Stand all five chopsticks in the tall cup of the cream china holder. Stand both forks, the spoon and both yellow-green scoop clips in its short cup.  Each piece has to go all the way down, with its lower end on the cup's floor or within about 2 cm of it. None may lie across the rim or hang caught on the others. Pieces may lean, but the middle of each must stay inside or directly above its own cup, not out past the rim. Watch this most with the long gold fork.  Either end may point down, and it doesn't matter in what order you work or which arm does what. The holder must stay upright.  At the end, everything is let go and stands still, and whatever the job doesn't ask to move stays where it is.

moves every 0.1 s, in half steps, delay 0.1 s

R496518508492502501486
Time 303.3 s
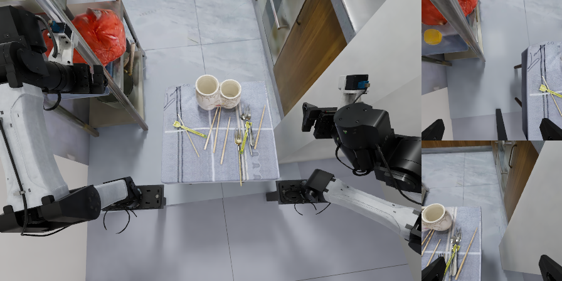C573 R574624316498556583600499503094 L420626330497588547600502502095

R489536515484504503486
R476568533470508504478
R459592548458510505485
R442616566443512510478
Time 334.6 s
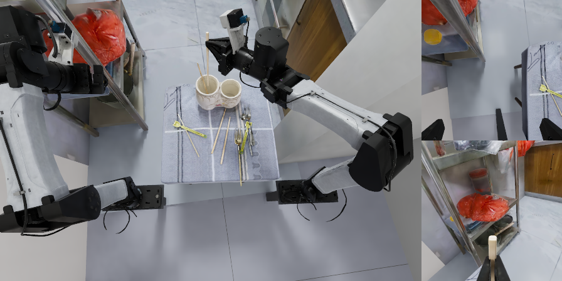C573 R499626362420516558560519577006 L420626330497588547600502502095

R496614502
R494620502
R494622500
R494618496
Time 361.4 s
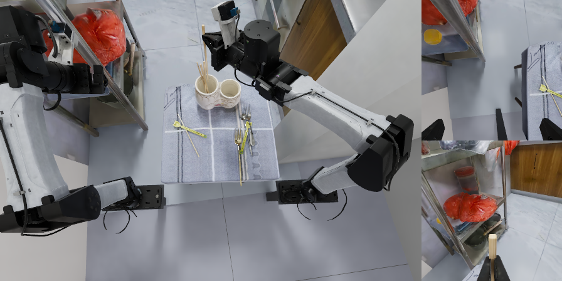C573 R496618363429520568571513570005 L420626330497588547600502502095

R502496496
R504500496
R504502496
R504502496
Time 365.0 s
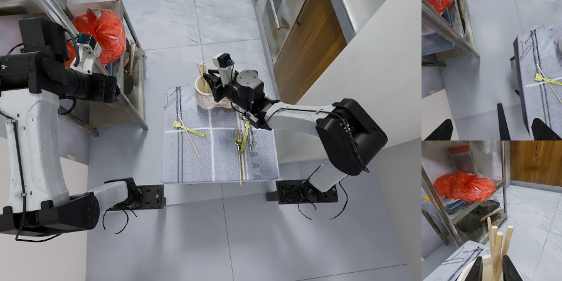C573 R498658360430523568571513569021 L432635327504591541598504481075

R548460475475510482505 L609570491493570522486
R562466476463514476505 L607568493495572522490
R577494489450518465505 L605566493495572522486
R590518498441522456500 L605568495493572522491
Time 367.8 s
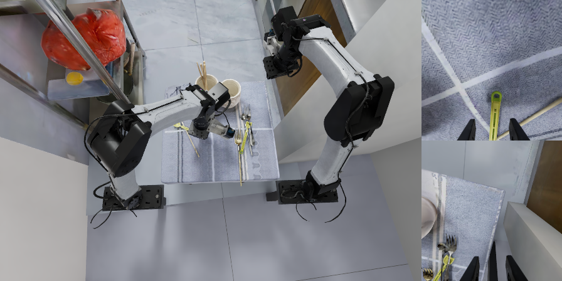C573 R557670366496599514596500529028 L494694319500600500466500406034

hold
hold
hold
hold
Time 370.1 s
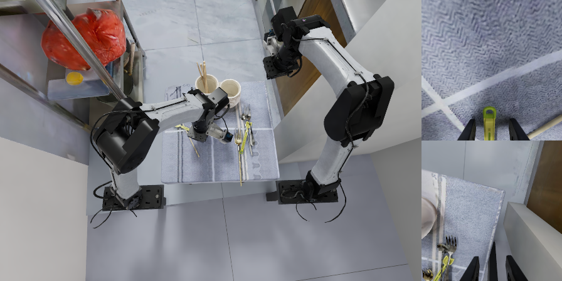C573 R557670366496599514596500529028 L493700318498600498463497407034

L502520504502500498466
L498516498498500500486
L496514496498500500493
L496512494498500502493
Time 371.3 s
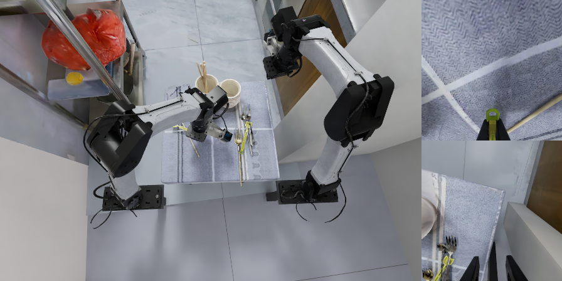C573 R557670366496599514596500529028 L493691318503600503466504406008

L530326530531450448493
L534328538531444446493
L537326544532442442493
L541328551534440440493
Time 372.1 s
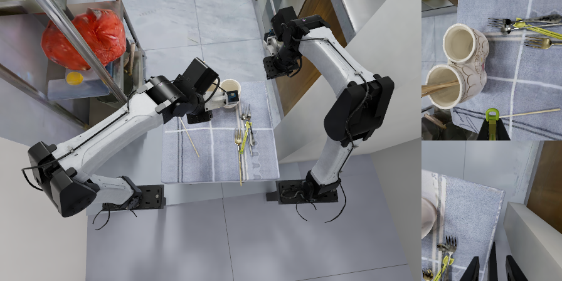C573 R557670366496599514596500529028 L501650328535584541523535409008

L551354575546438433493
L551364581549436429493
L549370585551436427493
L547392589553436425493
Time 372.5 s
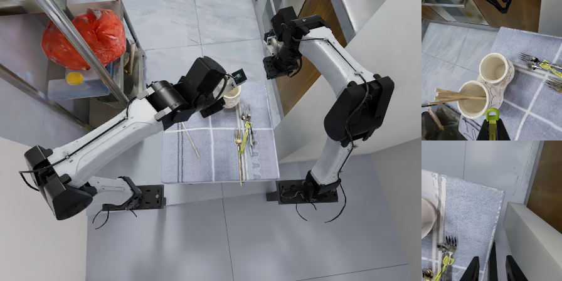C573 R557670366496599514596500529028 L509638336539566564553541426008

L543416589551434427493
L544444591549434427493
L544454591551434427493
L539458589551440427493
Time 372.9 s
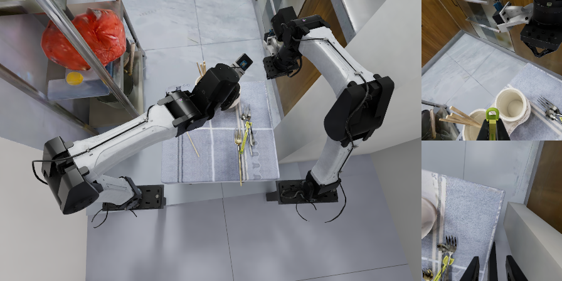C573 R557670366496599514596500529028 L516639347531545584579537451008

L533456584549444429493
L527454580540458438493
L524454572533470452493
L518442557526482462493
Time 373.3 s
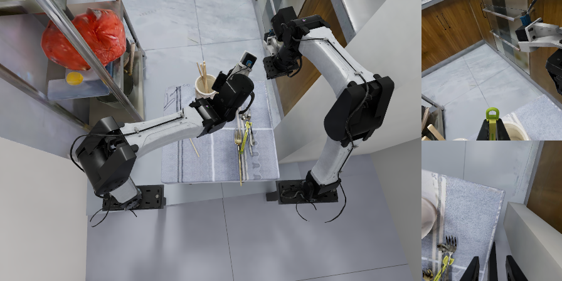C573 R557670366496599514596500529028 L522647358520529594592529472008

L517428545522488465493
L506422534520490469493
L498426526518490473493
L497438520515492477493
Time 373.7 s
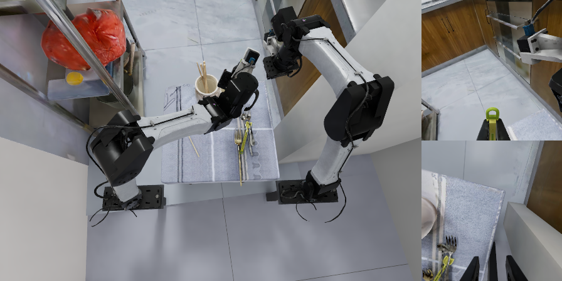C573 R557670366496599514596500529028 L525645361519524595594524475008

L497444516513492479493
L497444516513492479493
L497446516513492481493
L497452514511494483493
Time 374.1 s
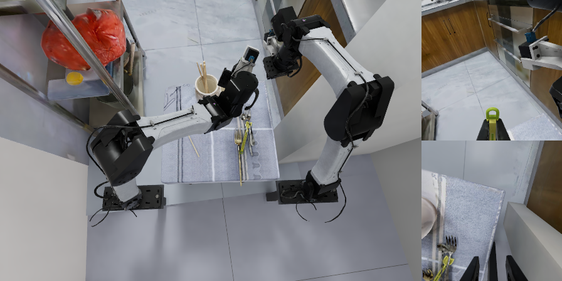C573 R557670366496599514596500529028 L525642362519521596595522477008

L497466510509496487493
L498482504504498492493
L500494500
hold
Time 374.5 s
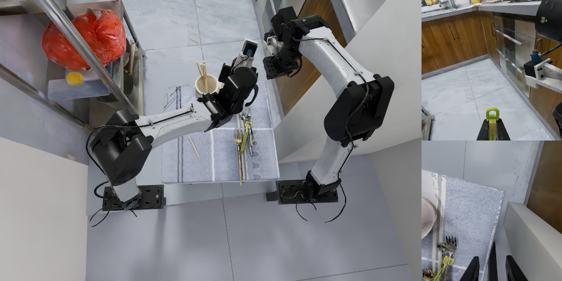C573 R557670366496599514596500529028 L525638364518516597597517480008

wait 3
L500520496
L498538494498502504493
L497568492
L495598488498504506493
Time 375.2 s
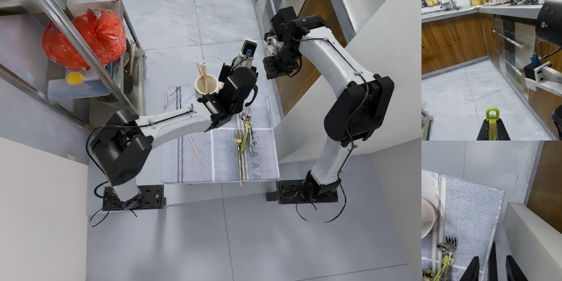C573 R557670366496599514596500529028 L524639363518515597597515480008

L497614490496504506493
L497612490498504506493
L499598490
L499590490
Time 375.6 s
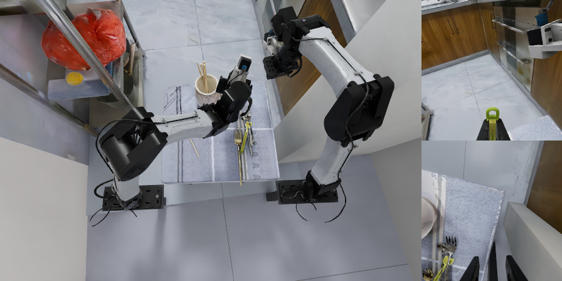C573 R557670366496599514596500529028 L523656362517518597596518479008

L499578490
L499568490
L499550490
L501538490
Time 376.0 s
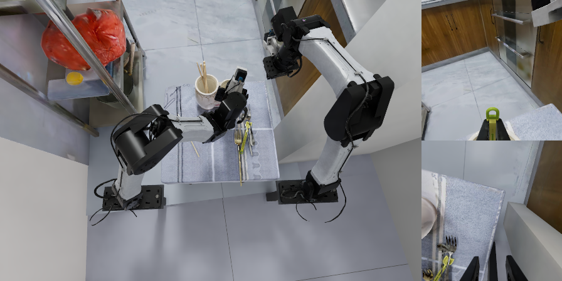C573 R557670366496599514596500529028 L522666362518517597596517480008

L501528490
L501526490
L499524490498502504517
L499524490498502506517
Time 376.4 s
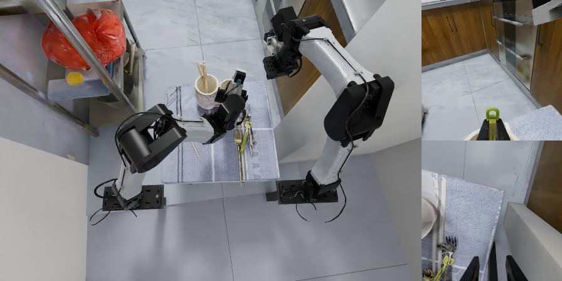C573 R557670366496599514596500529028 L523666362518515597597515480010

L497520480496502508514
L494514472496502508500
L492506463495510516500
L491496455495520522500
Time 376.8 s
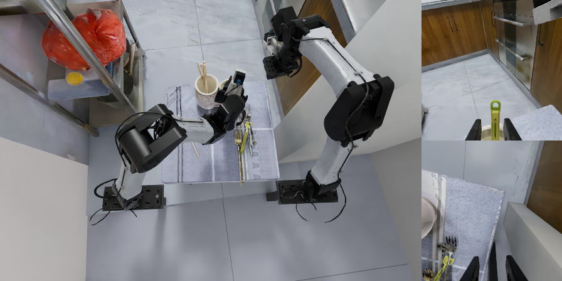C573 R557670366496599514596500529028 L522668361518516597597517480024

L497480448496534532500
L506472440498546540500
L516482431497558552500
L521496423494566560500
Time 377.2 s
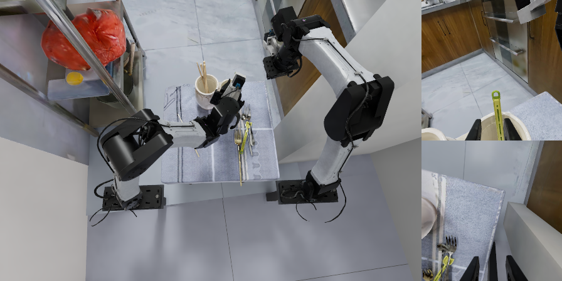C573 R557670366496599514596500529028 L521662354530519594590529466024

L527512418492572568500
L528522412492576570500
L528532408492576572500
L526542405491576574500
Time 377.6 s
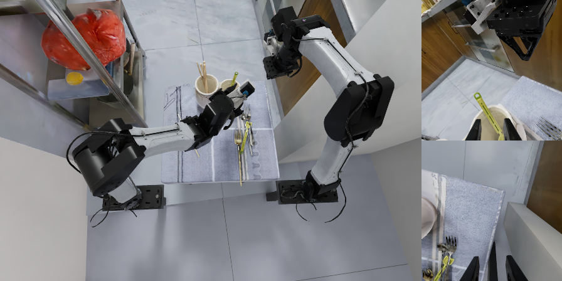C573 R557670366496599514596500529028 L525658345551531580564549441024

L526546405489576573500
L528538406492578572500
L528528406492578568500
L524530403492578566500
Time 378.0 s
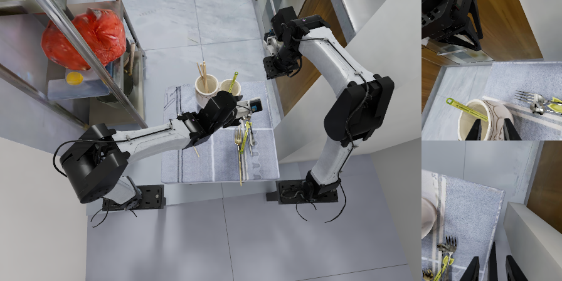C573 R557670366496599514596500529028 L529662336560552561523562425024

L522536399492580566500
L518544399490580567500
L514562401488578571500
L508576400485578573500
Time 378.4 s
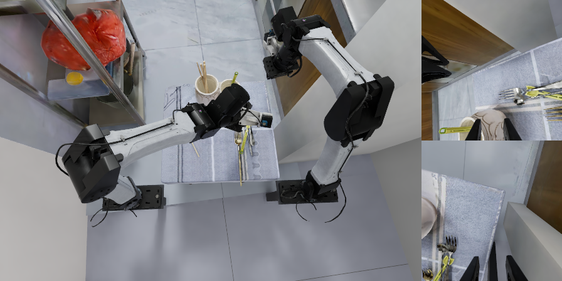C573 R557670366496599514596500529028 L536661326561568540480563425024

L502582400485576575500
L496580402485576573500
L492578405485576573500
L486580409485576573500
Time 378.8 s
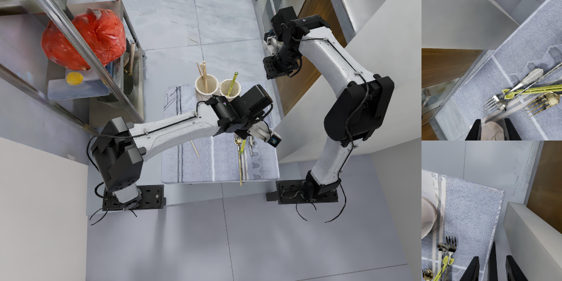C573 R557670366496599514596500529028 L542669317546586521438548438024

L479586415485574573500
L471590420483574573500
L462592430486568571500
L456588441486564567500
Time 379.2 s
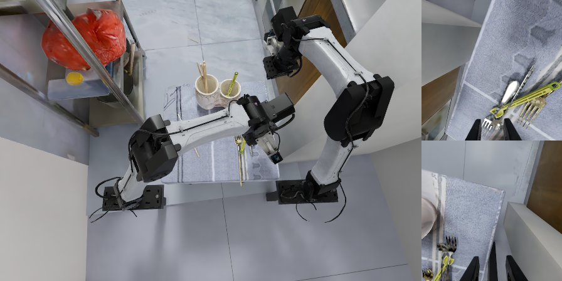C573 R557670366496599514596500529028 L546680309524597507411525462024

L451580453488552559500
L450570461489542549500
L450558467490528537500
L454546471490518527500
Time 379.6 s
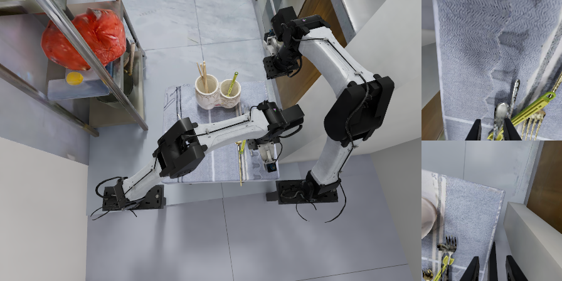C573 R557670366496599514596500529028 L545691307507600503402507481024

L462532474491512521500
L464526472491508517500
L466526472489508517500
L466526472489506517500
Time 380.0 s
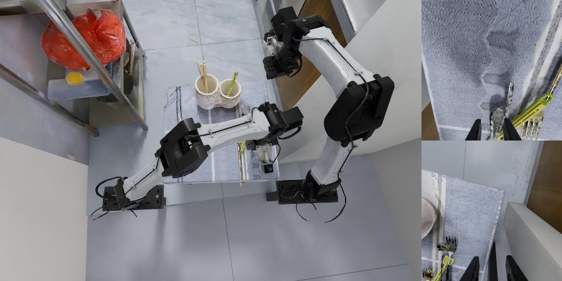C573 R557670366496599514596500529028 L544692307505600503401505484024

L468522472489506517500
L468522472489506517500
L470520474489504515500
L475516478491504513500
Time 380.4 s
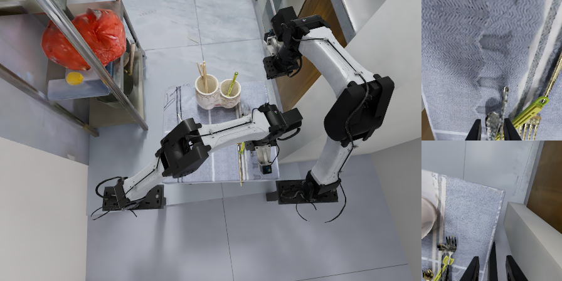C573 R557670366496599514596500529028 L542693305501600502401501486024

L483510485494502508500
L493504492
L498500494
L502496498
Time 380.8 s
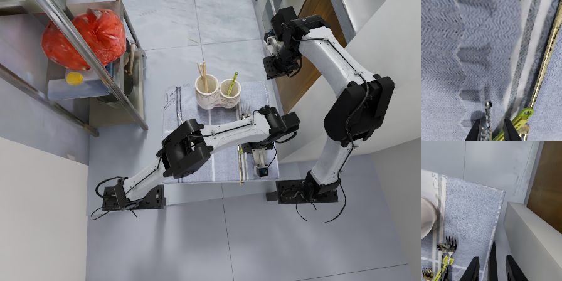C573 R557670366496599514596500529028 L540695303497600499401497487024

L504494500
L504494500
L504494502
L504494502
L502494502
L502494502
L502494502
L502496502
L504496502
L502496502
L502496502
L502496502
L502496502
L502486502
L502478500
L506490502
L510500505502498496500
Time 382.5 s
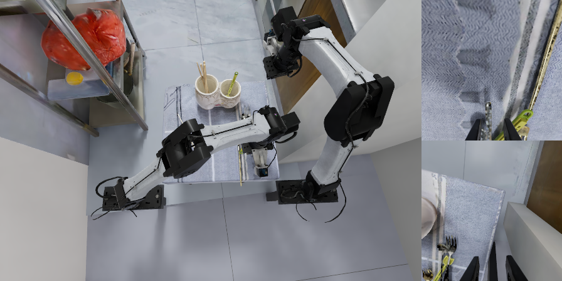C573 R557670366496599514596500529028 L540695303497600498401497487024

L512508505502498494500
L512514505
L506520502
L506518502
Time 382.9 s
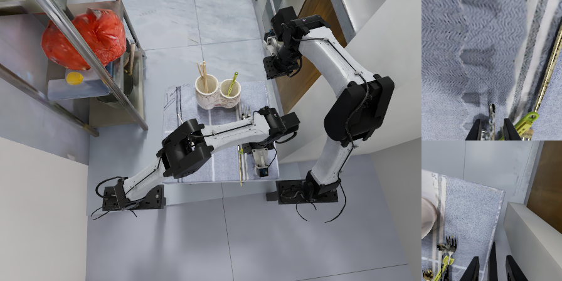C573 R557670366496599514596500529028 L541697303499600499401498487024

L504518502
L504518502
L502520502
L502520502
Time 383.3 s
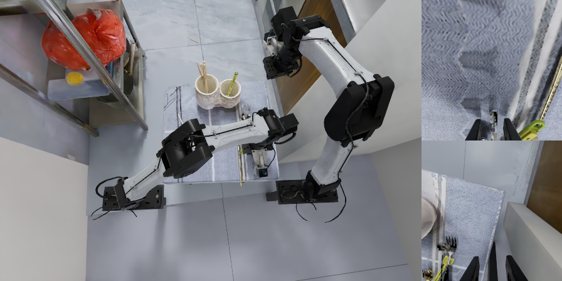C573 R557670366496599514596500529028 L541698303499600499401499487024

L502516502
L500514500
L500512500
L498512500
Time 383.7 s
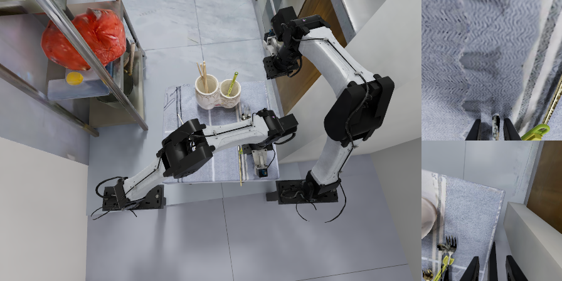C573 R557670366496599514596500529028 L542699304500600500401500487024

L498512500
L498512500
L498510500
L498510500
L498510500
L498510500
L498510500
L498508500
hold
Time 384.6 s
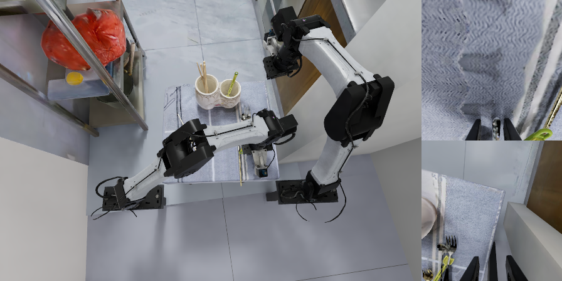C573 R557670366496599514596500529028 L542700304500600499401500486024

hold
hold
L500504500500500502476
L500508500500500502476
L498506500500500502491
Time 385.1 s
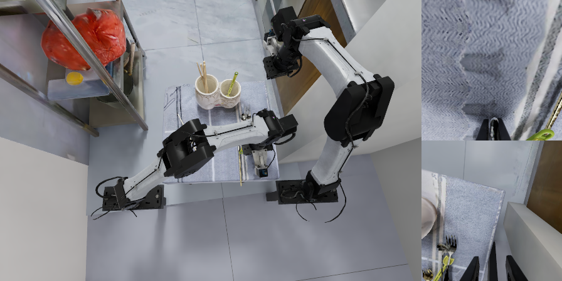C573 R557670366496599514596500529028 L542700304500600499401500486005

L498502500
L498500500
L498498500
L498486500
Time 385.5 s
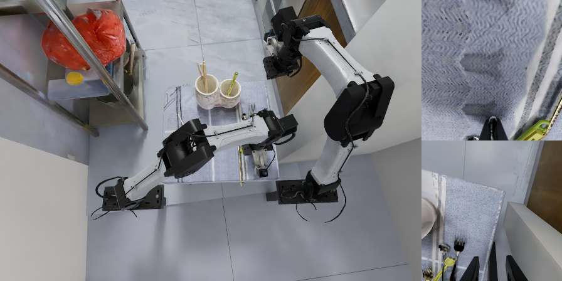C573 R557670366496599514596500529028 L542700304500600499401500486005

L498472500
L502442498
L508416497
L517402487497490492496
L518404473493478488496
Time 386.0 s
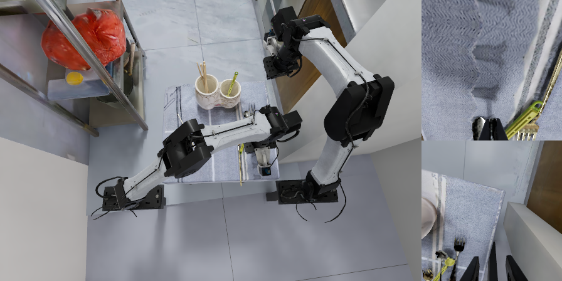C573 R557670366496599514596500529028 L544691304502600500401502485005

L514414465485462477496
L520406465482450463496
L526392474483440451496
L537382484486434441496
